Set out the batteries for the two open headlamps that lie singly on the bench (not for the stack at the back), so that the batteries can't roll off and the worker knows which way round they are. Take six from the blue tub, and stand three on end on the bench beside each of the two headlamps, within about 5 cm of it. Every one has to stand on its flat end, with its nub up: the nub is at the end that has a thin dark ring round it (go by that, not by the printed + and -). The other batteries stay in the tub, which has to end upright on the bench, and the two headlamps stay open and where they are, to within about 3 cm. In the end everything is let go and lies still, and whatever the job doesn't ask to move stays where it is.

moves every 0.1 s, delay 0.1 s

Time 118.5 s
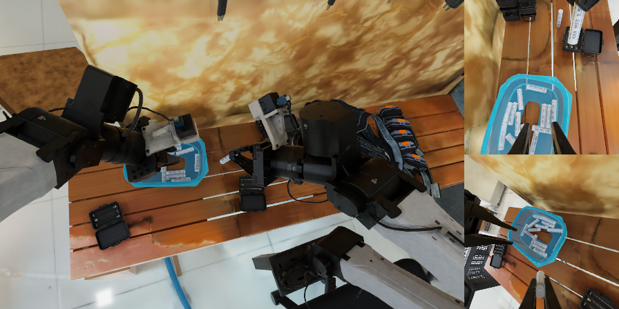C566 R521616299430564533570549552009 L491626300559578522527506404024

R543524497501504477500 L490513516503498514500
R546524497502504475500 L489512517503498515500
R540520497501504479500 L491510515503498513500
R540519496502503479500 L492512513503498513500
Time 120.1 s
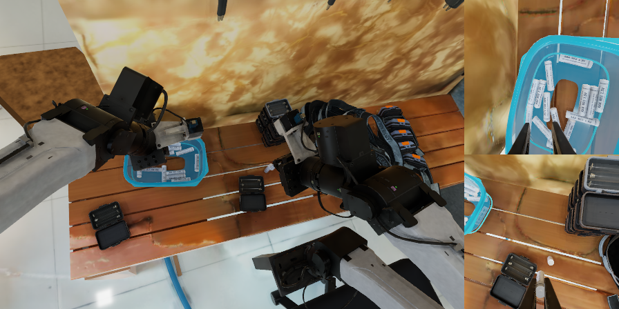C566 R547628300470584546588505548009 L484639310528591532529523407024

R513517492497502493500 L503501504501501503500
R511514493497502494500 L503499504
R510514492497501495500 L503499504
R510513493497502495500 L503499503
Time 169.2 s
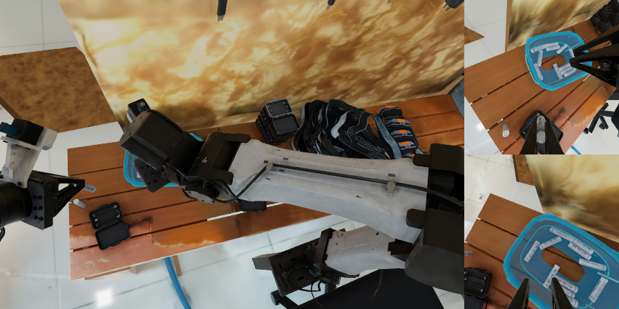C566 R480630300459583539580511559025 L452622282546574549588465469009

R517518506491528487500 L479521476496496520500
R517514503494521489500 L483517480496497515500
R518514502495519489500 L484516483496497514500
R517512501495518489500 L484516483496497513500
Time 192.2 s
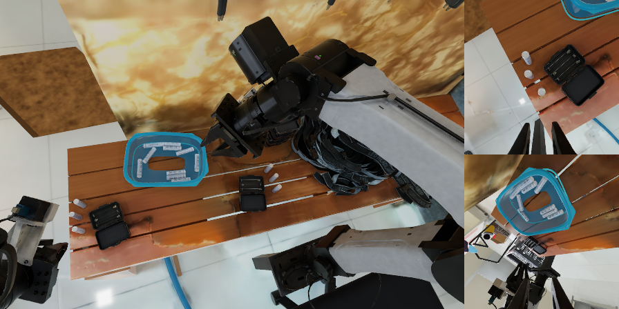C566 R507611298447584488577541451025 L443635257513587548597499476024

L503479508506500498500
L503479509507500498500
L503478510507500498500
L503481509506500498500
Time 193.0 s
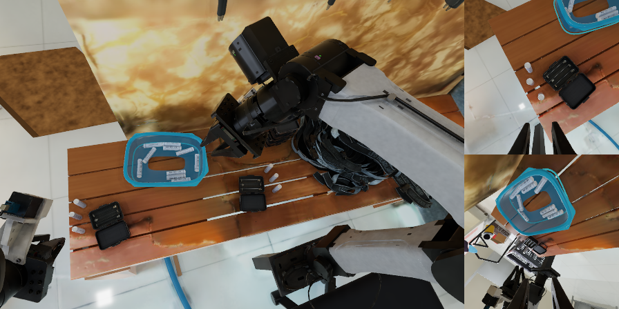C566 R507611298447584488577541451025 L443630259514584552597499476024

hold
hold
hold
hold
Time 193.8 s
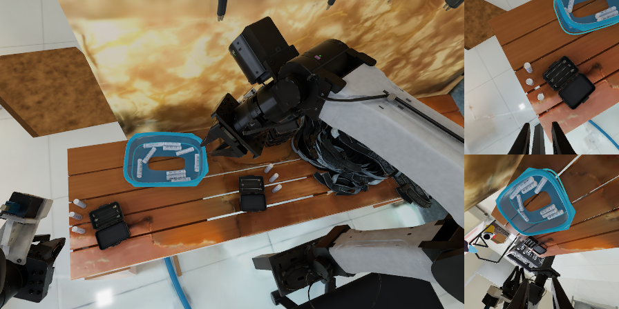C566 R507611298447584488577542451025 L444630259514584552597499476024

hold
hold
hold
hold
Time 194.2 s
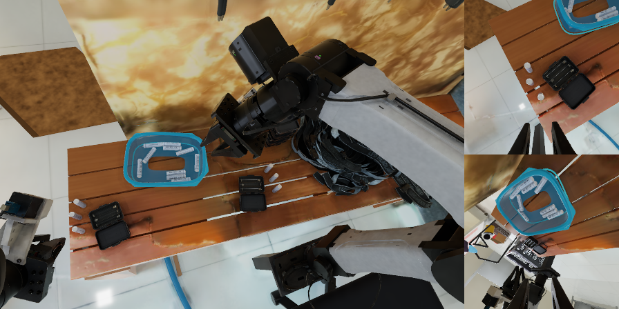C566 R507611298447584488577542451025 L444630259514584552597499476024

done
